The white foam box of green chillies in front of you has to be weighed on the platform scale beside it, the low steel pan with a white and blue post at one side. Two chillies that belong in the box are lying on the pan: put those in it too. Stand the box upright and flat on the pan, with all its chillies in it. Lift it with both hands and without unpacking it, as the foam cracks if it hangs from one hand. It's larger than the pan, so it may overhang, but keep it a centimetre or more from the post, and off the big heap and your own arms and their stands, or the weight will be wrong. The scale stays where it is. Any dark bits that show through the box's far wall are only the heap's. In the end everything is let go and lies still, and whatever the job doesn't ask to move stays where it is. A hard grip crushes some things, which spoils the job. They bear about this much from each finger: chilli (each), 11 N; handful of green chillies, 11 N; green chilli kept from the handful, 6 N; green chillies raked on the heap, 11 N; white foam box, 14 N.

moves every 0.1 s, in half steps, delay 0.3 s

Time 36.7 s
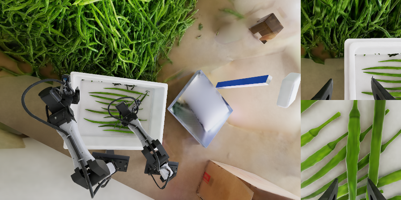C605 R538783219511599511575499434043 L457729258507583555599499489058

hold
R499498504
R498498505
R498498505
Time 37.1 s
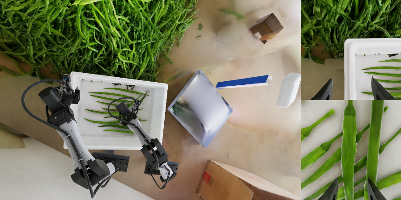C605 R538785218512599510575497434043 L457729258507583555599499489058

R498498505
R499498503
hold
hold
R505460496
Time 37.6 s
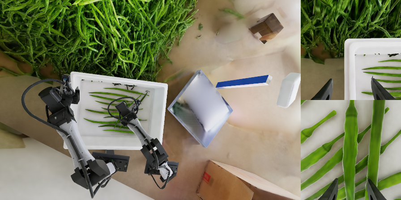C605 R538785219512599510575498434043 L457729258507583555599499489058

R512420492
R521386487507496502500
R528362488515492506500
R543362477519484500500
R552376467518478496500
R559386463520470491515
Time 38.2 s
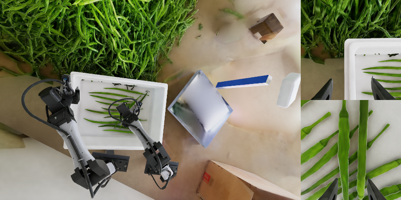C605 R540776216513599509575496434043 L457729258507583555599499489058

R559386463521466488515
R563386461523462488507
R564388463525460487500
R572398456526458485500
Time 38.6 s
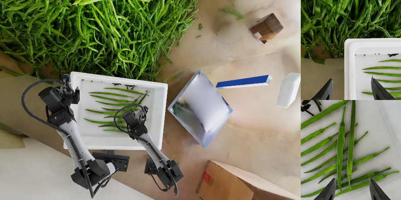C605 R546756211513597520582501442054 L457729258507583555599499489058

R577408452526458483500
R582430451522462484500
R581448453521466487500
R572466456516470486500
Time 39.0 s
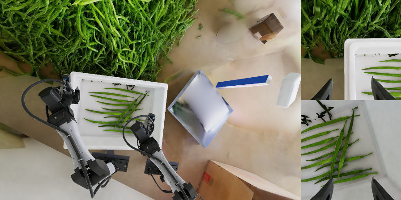C605 R555738204512593535591504459058 L457729258507583555599499489058

R570480453513472487500
R570488453513474489500
R566494452511478490500
R541500467506482494500
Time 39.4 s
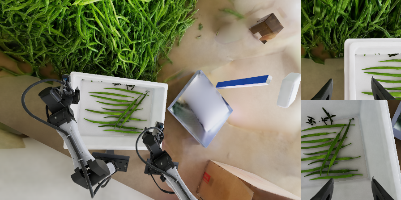C605 R566729197510588547597503475058 L457729258507583555599499489058

R532506470503484497500
R532512470499488498500
R531510468500490500500
R524510471500490500500
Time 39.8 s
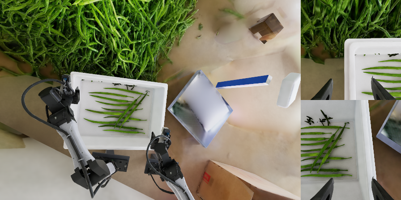C605 R575726191509584553598500483058 L457729258507583555599499489058

R520514472498490501500
R519516475498492501500
R517516475498494501500
R515516476498494501500
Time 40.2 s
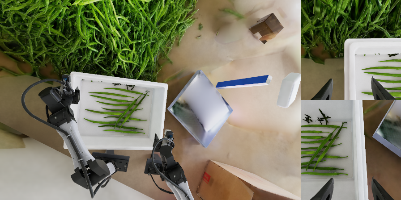C605 R580726188508583555599500485058 L457729258507583555599499489058

R516514478498494501500
R512514479498494501500
R507514483496494501500
R504516486496494501500
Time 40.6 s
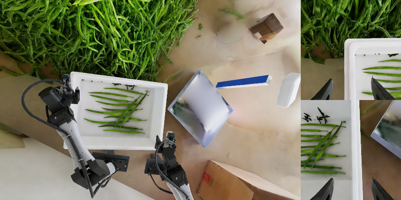C605 R582726186508582556599499487058 L457729258507583555599499489058

R502516487
R502516489
R502514489
R501510491
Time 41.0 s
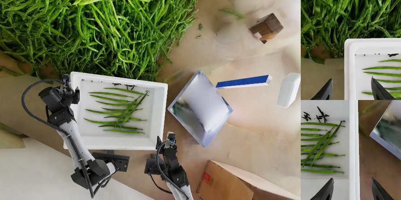C605 R583726186508582556599499488058 L457729258507583555599499489058

R501504496
hold
hold
hold
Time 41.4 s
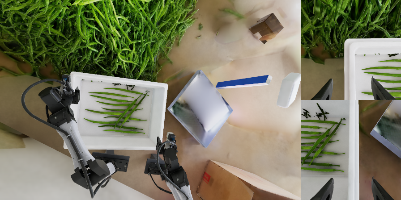C605 R583727184506583555599499489058 L457729258507583555599499489058

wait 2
R500520500500502500495 L496520499500500500495
R500540500500502500495 L491540499500500500495
R501552497500502500495 L492558496497500499495
R503550497497502499495 L500574487492500496495
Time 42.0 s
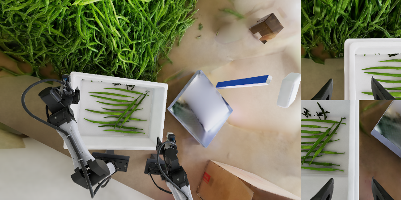C605 R583728184506583555599500490057 L457729258507583555599499489057

R503540497497502499495 L506568485492500496495
R502524499497502499495 L506546487495502498495
R502520499500502500495 L505538490495502498495
R503518501500502500495 L504536492496502499495
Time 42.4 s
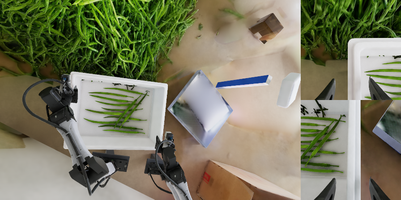C605 R584736184506583556599500490050 L456735259506582557599501489050

R502522499497502499495 L503542490495502498495
R502520499497502499495 L505544490495502498495
R502520499 L505542490
R502520499 L504540488
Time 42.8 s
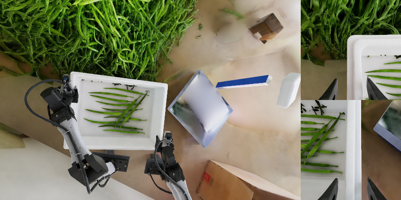C605 R584739184506583555599500490043 L456738259506582557599501489043

R502514499500502500495 L506534487495502498495
R502510499500502500495 L505530490495502498495
R501504502500502500495 L505526490495502498495
R501502502500502500495 L505524490496502499495
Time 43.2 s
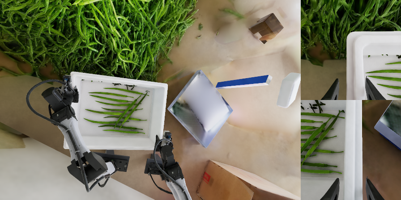C605 R584742183506583555599500490038 L456741259506582557599501489038

R501502502500502500495 L506522492496502499495
R501502502500502500495 L505520490496502499495
R501502502500502500495 L505520490496502499495
R501500502500502500495 L504518492497500499495
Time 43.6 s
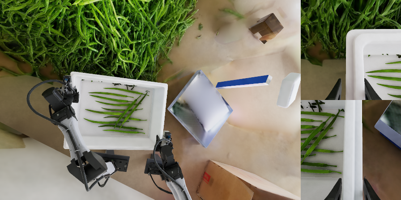C605 R584743183506583555599500490031 L456742259506583556599500489031

R501500502500502500495 L501514496497500499495
L501506497
hold
hold
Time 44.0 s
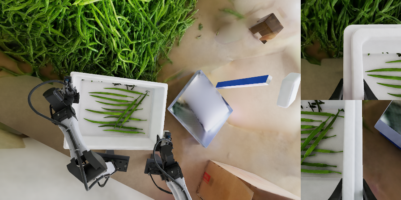C605 R584743183506583555599499489024 L456744258507583555599500489024

R501486502 L502490499
R503472501 L502476499
R504448501 L506452498
R509424508 L507426502
R514402516510500499500 L509402508505498502500
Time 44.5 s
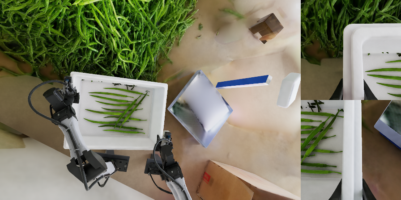C605 R584743183506584554599500489024 L456744258507583555599499489024

R515392525515500499500 L510380516510498505500
R516386528517500500500 L512360521517498507500
R517380532520500502500 L512342530522498507500
R513402532520502504500 L511358532524498509500
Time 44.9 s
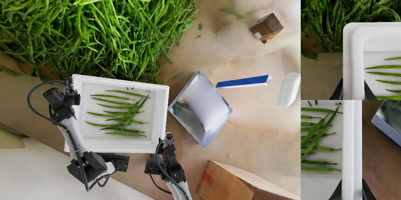C605 R586738179507588548599498489024 L458743253510587547599495488024

R514402529520502504500 L515360533524498509500
R519398523518502502500 L519362525522498507500
R524386519518502502500 L525352523520500508500
R525382523520502504500 L526340525523498507500
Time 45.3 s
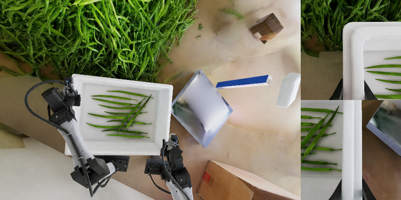C605 R588727180507587548599498490024 L460734253509588547599495489024

R517404524520502504500 L517362524523498507500
R518406521520500504500 L516366522523498507500
R520402516516500503500 L520368516522498507500
R516412516516502503500 L516380516520498508500
